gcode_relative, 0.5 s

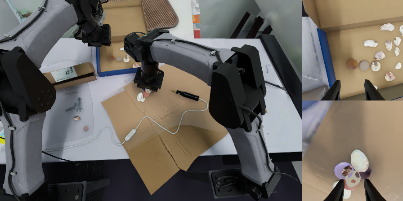R 365 -22 29, 0 1 -100, -31 -95 -1, 34. L 554 153 104, 38 -11 -92, -10 -99 8, 40. Camera 61 7 564, 42 -6 -90, -7 -100 3

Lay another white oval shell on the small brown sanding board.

T1 G91 G1 X0.1 Y0.5 Z-6.7 A0.0 B0.0 C0.0 S33.2
T2 G91 G1 X0.0 Y0.0 Z0.0 A0.0 B0.0 C0.0 S38.9
